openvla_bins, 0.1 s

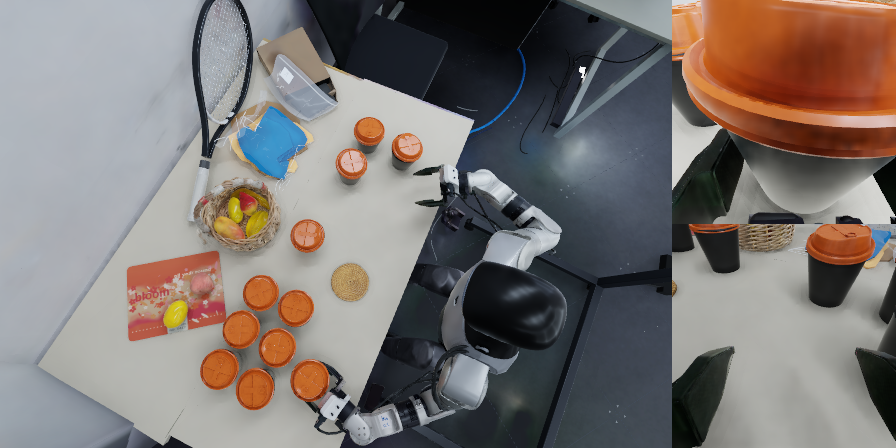R 233 -100 938, -95 7 29, 2 -96 28, 81. L -64 382 831, -75 -57 34, 65 -74 19, 69. Camera 955, 0 -27 -96

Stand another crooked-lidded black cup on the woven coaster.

131 124 131 129 127 133 255 126 132 127 128 128 125 182
